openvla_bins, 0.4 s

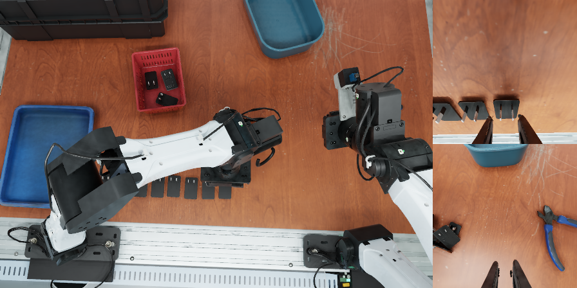R 245 -55 770, -11 -33 94, 98 -16 6, 16. L 20 84 830, -3 42 91, 100 4 1, 26. Camera 855, 2 -26 -96

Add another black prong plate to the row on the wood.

128 128 128 128 128 128 43 128 113 100 130 133 127 70
